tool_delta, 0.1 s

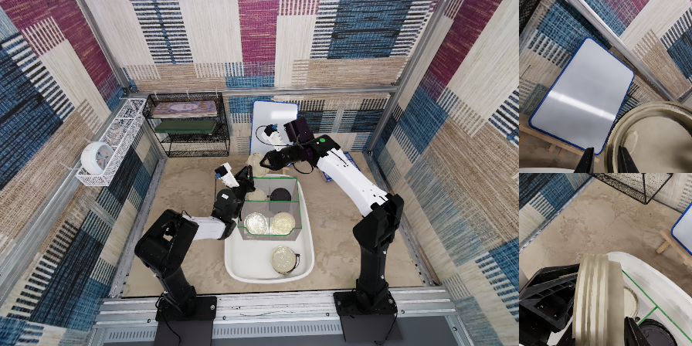R 11 593 550, -69 65 33, 63 32 71, 29. L -59 640 559, 30 -16 94, 70 -63 -33, 20. Camera 891, -2 77 64, 100 2 0

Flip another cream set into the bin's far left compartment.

R502512498500501500485 L513504468499501500501
